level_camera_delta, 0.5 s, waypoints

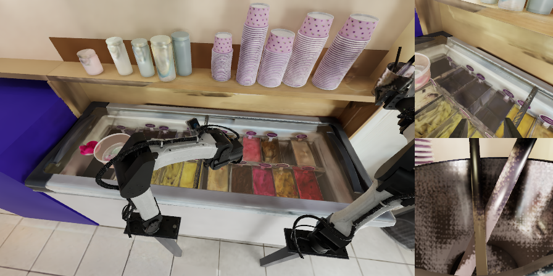R 719 399 588, 10 5 99, 100 -2 -10, 87. L -65 518 457, -52 23 83, 83 -11 55, 33. Camera 783, 0 76 65, 100 0 0

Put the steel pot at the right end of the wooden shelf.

R507505560499500502484 L500500500500500500501
